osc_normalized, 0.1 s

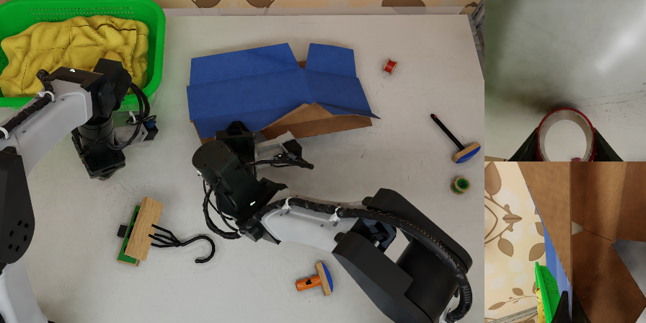R 404 -12 95, 93 1 -38, -38 -7 -92, 3. L 352 259 32, -9 23 -97, -87 -50 -3, 49. Camera 14 -27 834, 40 1 -92, 0 -100 -1

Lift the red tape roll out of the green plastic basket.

[0.001, 0.000, -0.003, -0.006, -0.003, -0.001, 1.00, 0.000, 0.000, 0.000, 0.000, 0.000, 0.000, 0.87]
